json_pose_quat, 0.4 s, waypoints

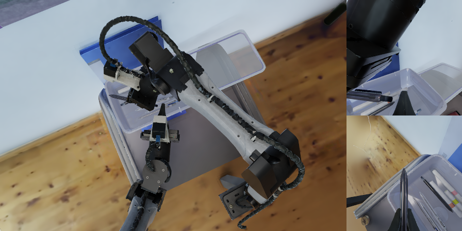R 407 -24 182, 17 60 -78, 71 -63 -32, 9. L 343 -88 177, 85 -53 -1, -53 -85 -1, 0. Camera 206 -47 864, 15 -8 -98, -47 -88 0
{"right": {"position": [0.407, -0.024, 0.182], "rotation": [0.262, -0.879, -0.344, -0.200], "gripper": 0.009}, "left": {"position": [0.343, -0.088, 0.177], "rotation": [0.193, 0.684, -0.200, 0.675], "gripper": 0.000}}

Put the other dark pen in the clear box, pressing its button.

{"right": {"position": [0.405, -0.023, 0.183], "rotation": [0.257, -0.881, -0.342, -0.202], "gripper": 0.000}, "left": {"position": [0.360, -0.069, 0.177], "rotation": [0.174, 0.689, -0.180, 0.680]}}
